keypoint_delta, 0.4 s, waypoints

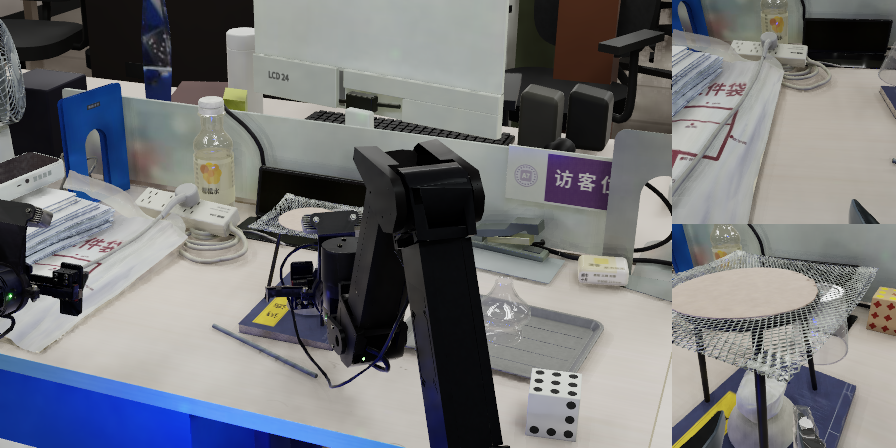R -14 604 1264, -17 13 98, 98 2 17, 35. L -354 578 1206, 31 21 93, 95 0 -32, 88. Camera 699, 0 39 92, 100 0 0

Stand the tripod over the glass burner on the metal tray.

R495507530503503500494503499
